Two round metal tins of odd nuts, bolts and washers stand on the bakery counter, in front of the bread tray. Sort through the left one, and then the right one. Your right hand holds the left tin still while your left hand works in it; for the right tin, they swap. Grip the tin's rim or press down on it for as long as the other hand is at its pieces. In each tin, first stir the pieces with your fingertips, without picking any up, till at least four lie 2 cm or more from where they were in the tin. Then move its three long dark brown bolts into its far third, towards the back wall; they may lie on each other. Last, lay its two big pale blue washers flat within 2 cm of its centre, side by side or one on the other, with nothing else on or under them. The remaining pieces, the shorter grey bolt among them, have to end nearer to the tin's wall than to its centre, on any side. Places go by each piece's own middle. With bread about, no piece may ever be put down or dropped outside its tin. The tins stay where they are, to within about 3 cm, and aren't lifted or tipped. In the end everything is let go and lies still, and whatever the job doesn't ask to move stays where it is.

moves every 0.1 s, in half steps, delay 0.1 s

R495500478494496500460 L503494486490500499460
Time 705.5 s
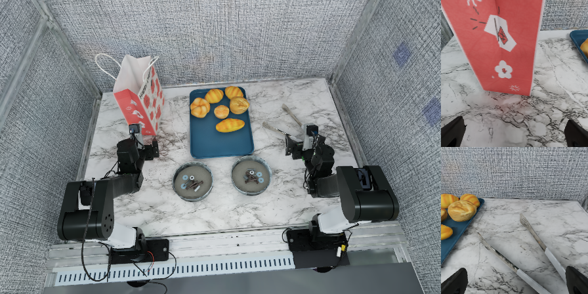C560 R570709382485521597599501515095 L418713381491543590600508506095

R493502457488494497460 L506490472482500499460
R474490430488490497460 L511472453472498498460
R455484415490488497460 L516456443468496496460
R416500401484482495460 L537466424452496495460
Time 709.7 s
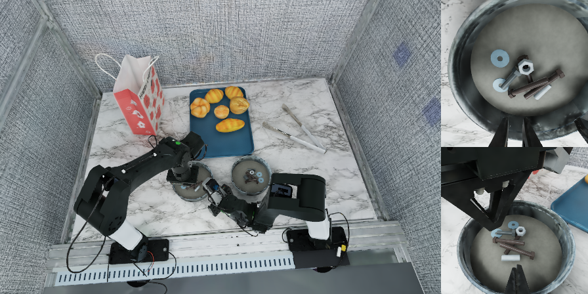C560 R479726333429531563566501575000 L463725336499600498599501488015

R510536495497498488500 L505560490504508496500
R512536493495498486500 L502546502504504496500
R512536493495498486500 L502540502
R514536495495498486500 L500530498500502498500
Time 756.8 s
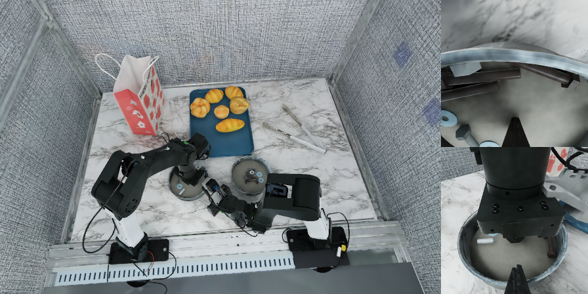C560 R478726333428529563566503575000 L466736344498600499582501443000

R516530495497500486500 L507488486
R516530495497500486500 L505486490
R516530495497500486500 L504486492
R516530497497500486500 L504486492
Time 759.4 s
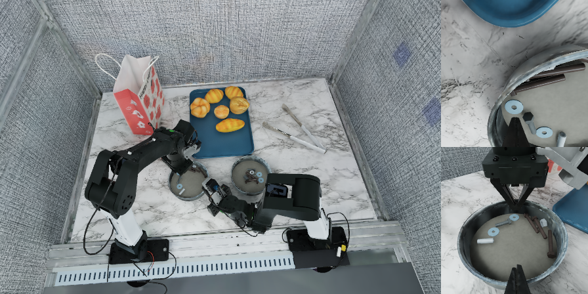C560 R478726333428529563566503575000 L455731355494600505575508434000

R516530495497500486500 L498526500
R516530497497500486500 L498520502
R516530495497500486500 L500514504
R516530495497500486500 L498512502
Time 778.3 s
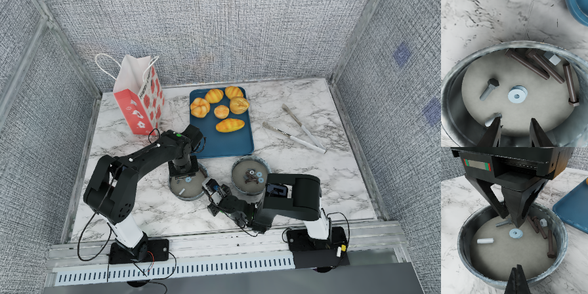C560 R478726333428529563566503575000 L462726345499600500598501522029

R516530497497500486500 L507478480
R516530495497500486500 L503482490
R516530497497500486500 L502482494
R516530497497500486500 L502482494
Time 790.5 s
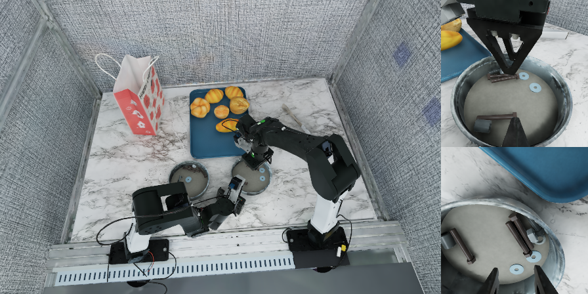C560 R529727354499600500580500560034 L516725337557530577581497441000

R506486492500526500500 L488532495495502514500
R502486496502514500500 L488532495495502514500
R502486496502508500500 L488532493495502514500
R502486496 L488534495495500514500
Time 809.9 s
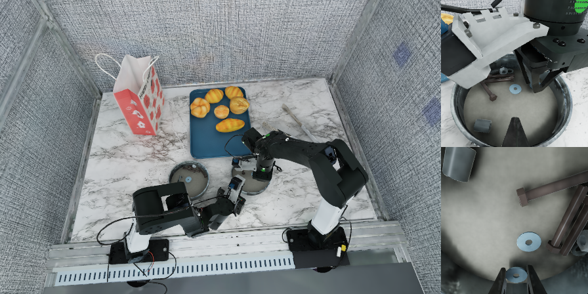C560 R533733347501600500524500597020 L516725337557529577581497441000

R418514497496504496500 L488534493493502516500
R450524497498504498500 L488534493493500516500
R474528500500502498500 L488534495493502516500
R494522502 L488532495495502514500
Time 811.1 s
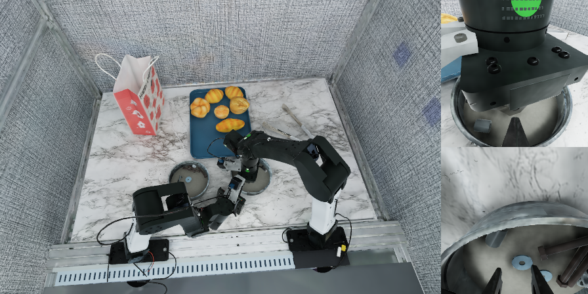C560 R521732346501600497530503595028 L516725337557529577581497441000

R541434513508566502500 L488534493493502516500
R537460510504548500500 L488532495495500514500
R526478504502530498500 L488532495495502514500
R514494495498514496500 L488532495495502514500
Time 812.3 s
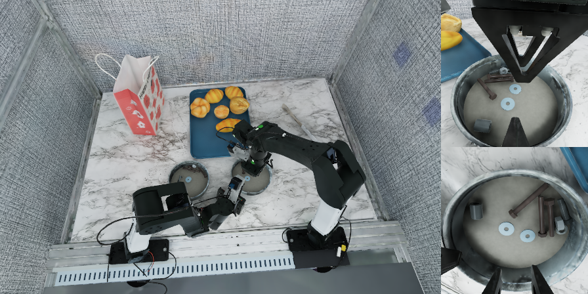C560 R526723347500600499560501580028 L516725337557529577581497441000

L488534493493502516500
L488534493493502516500
L488532495495502514500
L488532495495502514500
R500488502 L492516494495502514500
R500474502500496500500 L498502492493500516500
R504456502500496498528 L497480490493500516500
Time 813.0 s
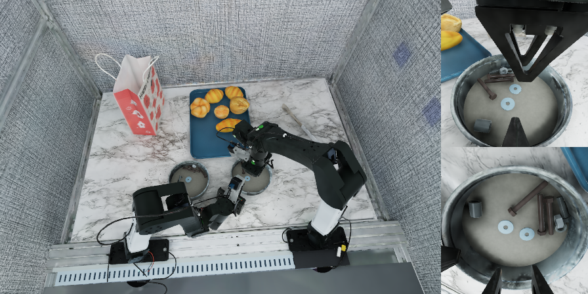C560 R527722347500600499560500580028 L516725337557530577581498441000

R504442504500496500528 L493462490493500514500
R507430510502496500515 L485440485496500508500
R515426513 L487416483
R519432519 L487406479502498492540
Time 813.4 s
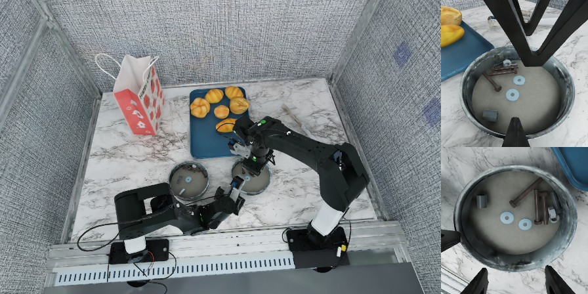C560 R527715347501600500558500581055 L514723335553540575580504441000

R523438523500498500500 L484410475505498490540
R521458519500500500500 L485432483505496490540
R517474513498502502500 L489448491505496488518
R510486507 L494460502505494488510
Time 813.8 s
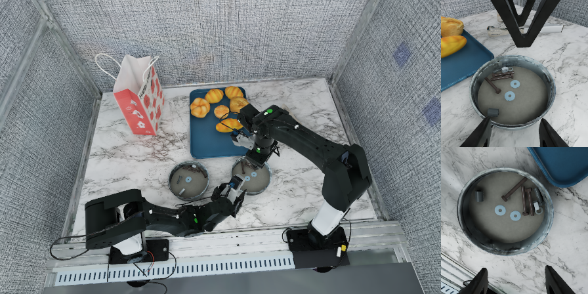C560 R530707350500600500559500581055 L512714331555541573579504439051

R504488508 L498460504507494486500
R498488508 L502454506507494482500
R495488510 L504450506507496480500
R495488512 L504450506507496480500
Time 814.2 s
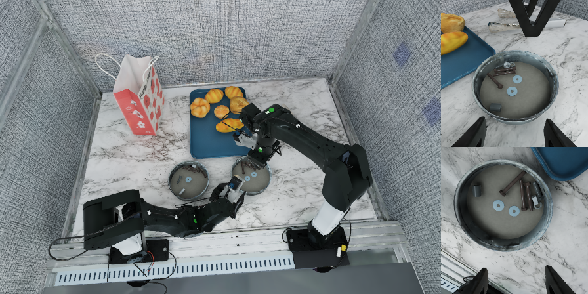C560 R532707350502600499560500580055 L511716330553543573579506439056

R495488512 L506448506507496480500
R495490510 L508452506507496480500
R498496504 L508464506507496486500
L506480502504498492500
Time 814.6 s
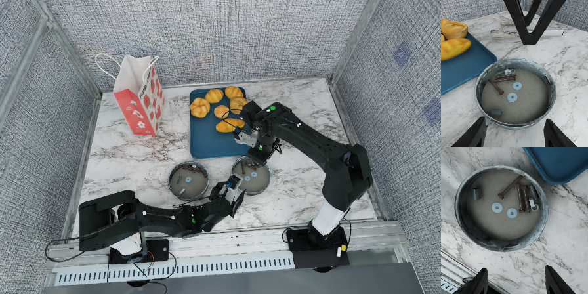C560 R531705351500600500559500580055 L511711331555538575580503440056

L504490500
L504494500
hold
hold
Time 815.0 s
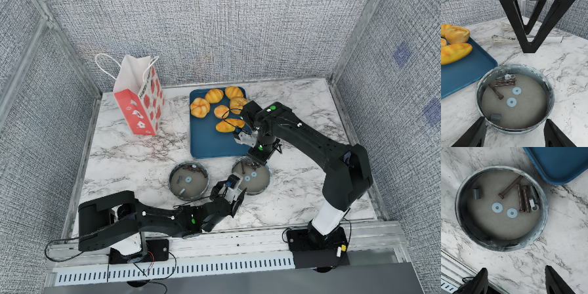C560 R531705351500600500559500581055 L511710331555536576581502441056

hold
hold
hold
hold
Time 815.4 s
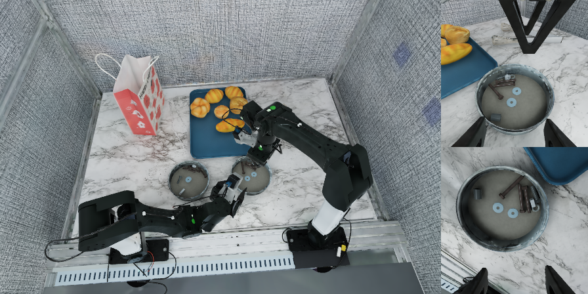C560 R531705351500600500559500581055 L511710331555536576581502441056

hold
hold
hold
hold
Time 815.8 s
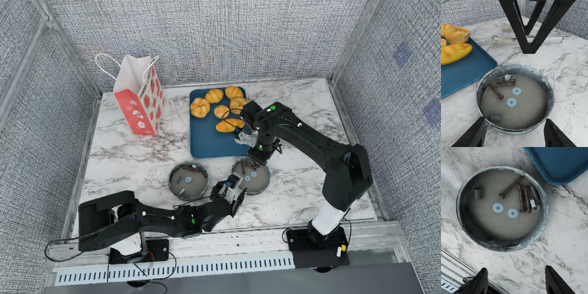C560 R531705351500600500559500581055 L511710331555535576581501441056

hold
hold
hold
hold
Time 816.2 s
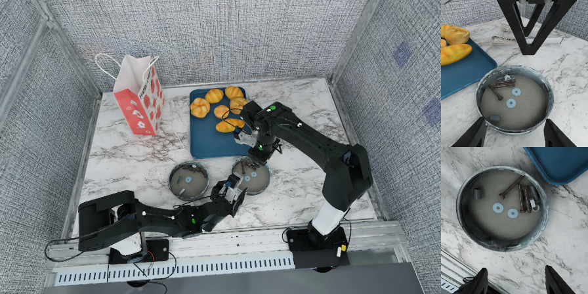C560 R531705351500600500559500581055 L512709331555535576581501441056

done
